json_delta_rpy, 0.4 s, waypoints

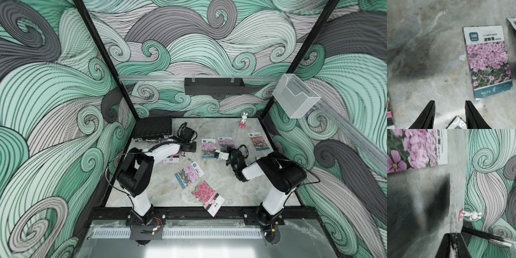R 392 -190 57, 93 1 -36, 36 1 93, 5. L 378 70 84, 42 -29 -86, -20 -95 22, 37. Camera -54 60 795, 64 0 -77, 0 -100 0

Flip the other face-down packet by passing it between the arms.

{"right": {"position": {"x": -0.7, "y": -1.5, "z": -1.9}, "rotation": {"roll": -0.3, "pitch": 0.1, "yaw": -0.3}, "grip": 0.00}, "left": {"position": {"x": 1.1, "y": 1.3, "z": -1.1}, "rotation": {"roll": 0.4, "pitch": -0.1, "yaw": 0.6}, "grip": 0.42}}
